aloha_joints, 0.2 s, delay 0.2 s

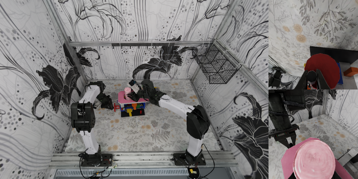R joints 39 108 86 -5 -23 -6, 385 96 237, 39 82 -42, 89 -46 -7, 40. L joints 0 110 91 -78 26 -93, 336 238 121, -10 -41 -91, 99 6 -14, 14. Camera -129 58 895, 64 0 -77, -1 -100 -1
[-0.002, 1.927, 1.585, -1.366, 0.447, -1.630, 0.15, 0.686, 1.884, 1.500, -0.091, -0.396, -0.109, 0.42]

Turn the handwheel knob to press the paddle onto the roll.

[-0.006, 1.834, 1.404, -1.277, 0.433, -1.642, 0.00, 0.686, 1.884, 1.501, -0.093, -0.395, -0.109, 0.00]
